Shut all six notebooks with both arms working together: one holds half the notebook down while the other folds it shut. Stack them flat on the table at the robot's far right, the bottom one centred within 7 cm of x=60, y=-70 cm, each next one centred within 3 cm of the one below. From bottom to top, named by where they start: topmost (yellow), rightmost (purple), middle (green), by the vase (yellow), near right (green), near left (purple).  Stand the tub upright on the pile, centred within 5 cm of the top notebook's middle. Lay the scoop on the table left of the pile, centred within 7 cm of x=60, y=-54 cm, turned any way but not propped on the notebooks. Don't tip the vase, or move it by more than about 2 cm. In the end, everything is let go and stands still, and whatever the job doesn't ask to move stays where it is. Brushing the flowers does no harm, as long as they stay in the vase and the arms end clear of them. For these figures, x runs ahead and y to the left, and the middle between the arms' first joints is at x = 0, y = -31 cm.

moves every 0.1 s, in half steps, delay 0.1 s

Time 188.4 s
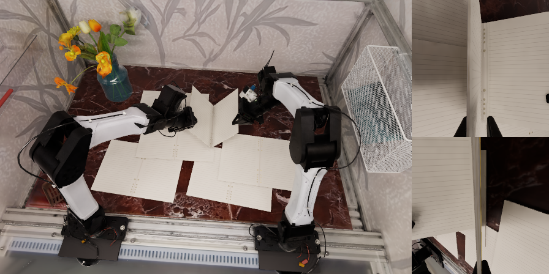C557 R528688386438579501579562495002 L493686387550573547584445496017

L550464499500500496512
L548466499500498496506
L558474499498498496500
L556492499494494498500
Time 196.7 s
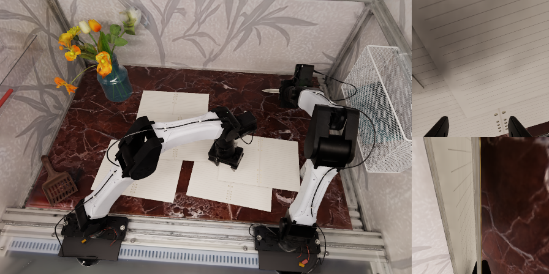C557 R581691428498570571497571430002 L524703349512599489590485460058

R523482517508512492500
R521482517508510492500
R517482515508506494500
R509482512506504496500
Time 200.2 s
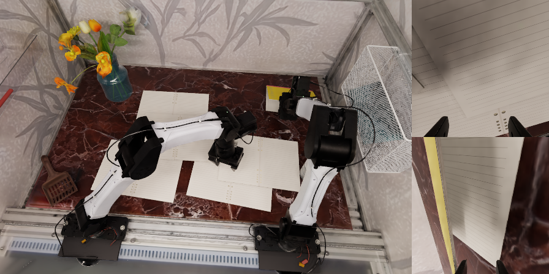C557 R584702420504577564494564423028 L524703349512599489590485460058

R498482464482498499500
R498478468484498499500
R496476470484498499500
R498476472486498499500
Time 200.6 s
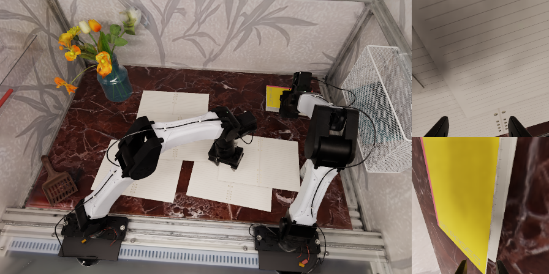C557 R584700419504580559494559420028 L524703349512599489590485460058

R498482470488498501500
R496492468488496501500
R496494468490496501500
R494492472492496500500
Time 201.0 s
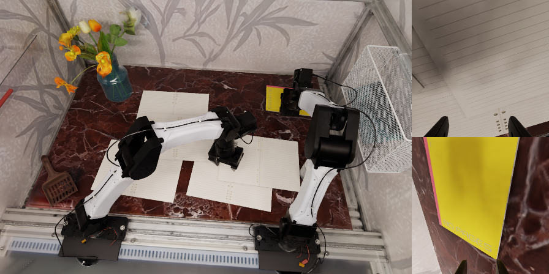C557 R584699419504582558494558419028 L524703349512599489590485460058

R494490474492496500500
R492490474492498500500
R495492478494498500500
R495496484
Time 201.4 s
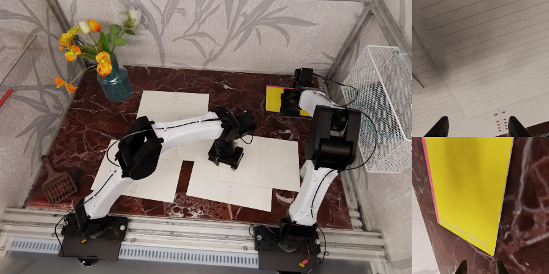C557 R584697417504583556495556418028 L524703349512599489590485460058

R497506488
R497512490
R500512494
R500510496
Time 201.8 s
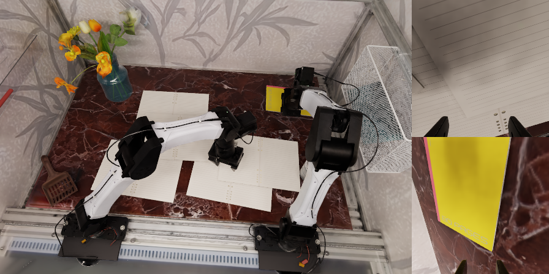C557 R583696416504583556495556417028 L524703349512599489590485460058

R498508498
R498508498
R500506500
R500504500
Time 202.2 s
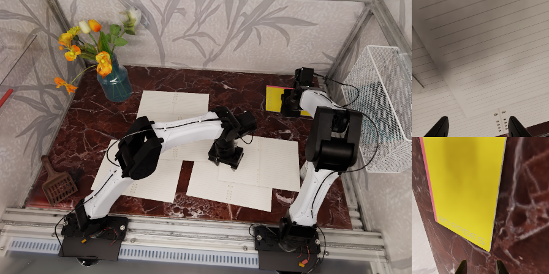C557 R583697416504584555495555417028 L524703349512599489590485460058

hold
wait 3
R505470476500492492506
R509438449497484482506
R512428425496476474511
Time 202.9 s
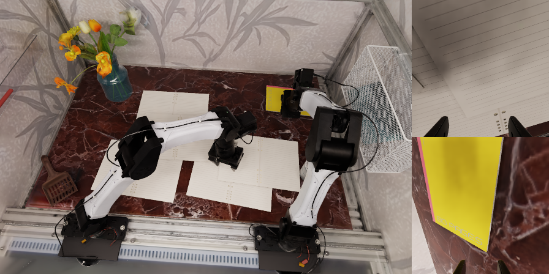C557 R583697414504584554497554416032 L524703349512599489590485460058

R515424417496472470508
R521450419494476470500
R523474415488476469508
R523486411488474467508
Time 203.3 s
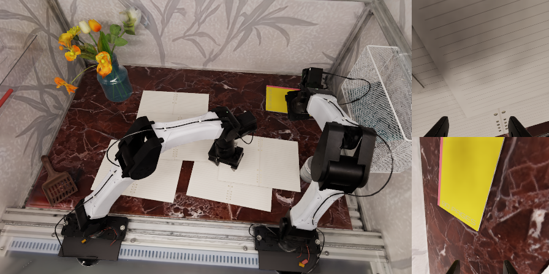C557 R584685403506583556514555418043 L524703349512599489590485460058

R521486419488476469505
R523478418492474466509
R523476418492474464508
R521484423492476468500
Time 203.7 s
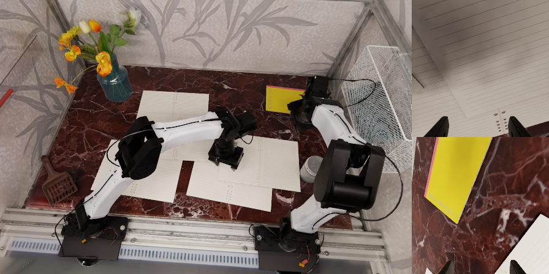C557 R586683390510583554532549419055 L524703349512599489590485460058

R521486421490476467508
R523490416490474465508
R521496423490476469505
R521494419490474469509
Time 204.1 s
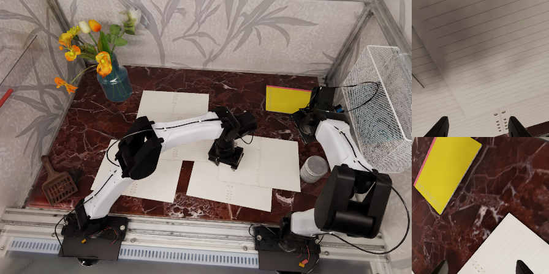C557 R588680378515583554549541423065 L524703349512599489590485460058

R523496418490474467508
R520500425490476469500
R519502421490474469508
R519504419490472467508
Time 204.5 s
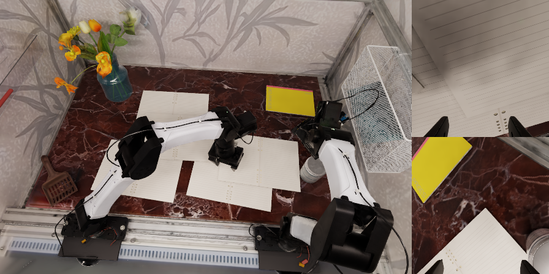C557 R590679366520581555563532430074 L524703349512599489590485460058

R518508425488476469505
R516510423488474469509
R516512427488474471508
R516518427488476473500
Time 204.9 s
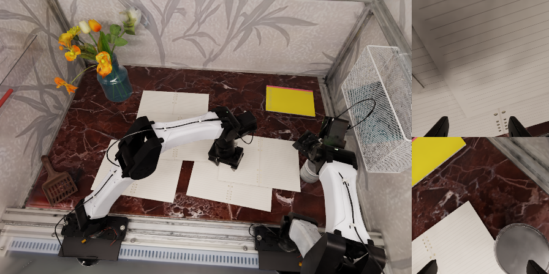C557 R592680354525579556575521437086 L524703349512599489590485460058

R509512449489480481500
R504516462491482484508
R500518470491484486508
R500522468491486488500
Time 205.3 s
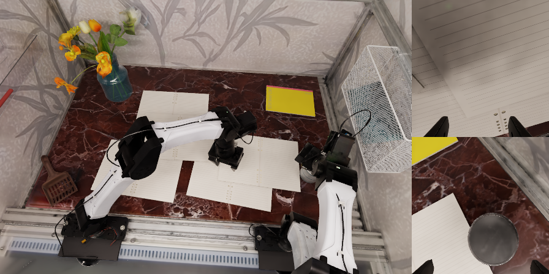C557 R595681345530577556582510443093 L524703349512599489590485460058

R500516474495486490500
R501510478496490492500
R499512482496490496500
R497510484496490496500
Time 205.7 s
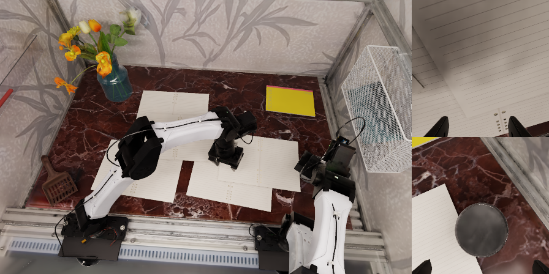C557 R595683341532576556585504447095 L524702349512599489590485460058

R499512484496492496500
R497514482496492496500
R495510488498494498500
R496506494
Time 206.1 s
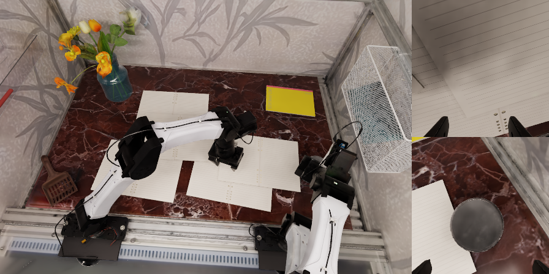C557 R596685339532576557586501450095 L524702349512599489590485460058

R496504498
R496502500
R496502498
R496502500
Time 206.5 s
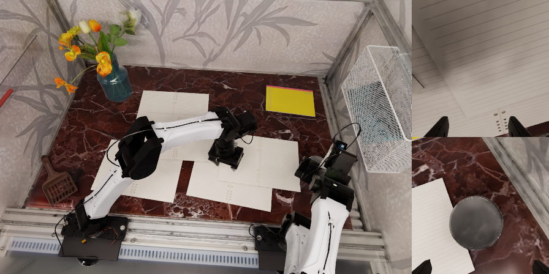C557 R595685338532575557587500451095 L524702349512599489590485460058

hold
hold
hold
R500516508
R501532516
